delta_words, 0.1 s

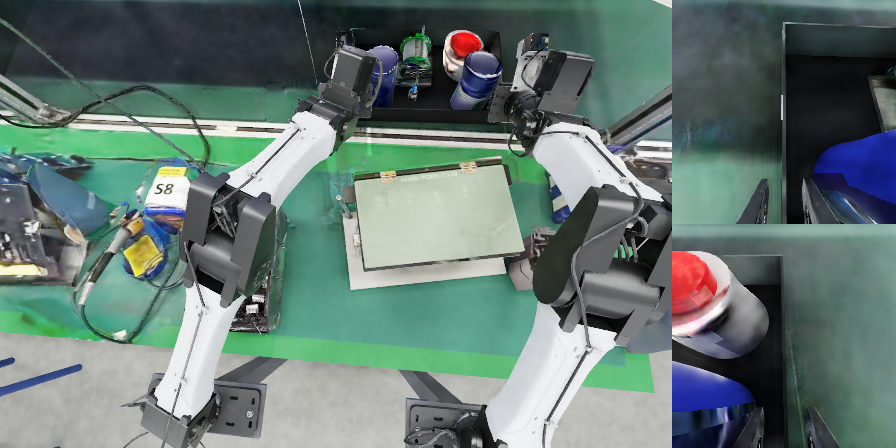R 327 593 435, 6 64 76, 100 0 -7, 31. L 0 595 455, 6 65 76, 100 -3 -5, 25. Camera 626, -4 97 25, 100 4 0

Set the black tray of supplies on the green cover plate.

R right 1 down 5 near 3 tipnear 1 close 31 L left 1 down 1 near 1 tipaway 0 close 25
